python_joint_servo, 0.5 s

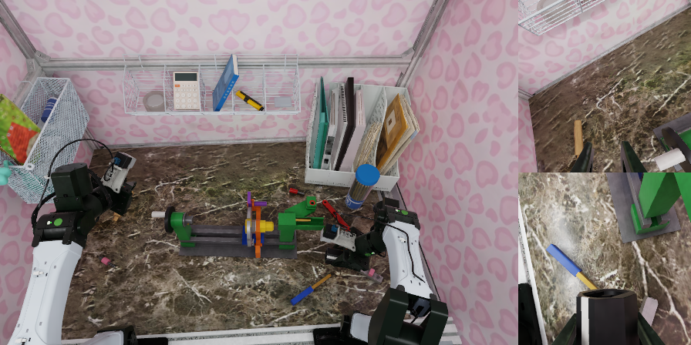R joints -20 77 58 -79 -32 -92, 198 -278 135, 5 55 -83, 95 -29 -14, 45. L joints 2 71 76 -41 14 29, 367 275 305, 78 -22 -58, -44 -86 -26, 24. Camera -88 -45 979, 57 -3 -82, -5 -100 0
right.servo_j([-0.342, 1.339, 1.005, -1.380, -0.567, -1.610])
right.gripper.move(0.045)
left.servo_j([0.036, 1.236, 1.318, -0.713, 0.249, 0.502])
left.gripper.move(0.024)

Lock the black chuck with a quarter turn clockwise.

right.servo_j([0.090, 1.252, 1.100, -1.317, -0.352, -1.249])
right.gripper.move(0.002)
left.servo_j([0.025, 1.303, 1.436, -0.982, 0.149, 0.146])
left.gripper.move(0.029)
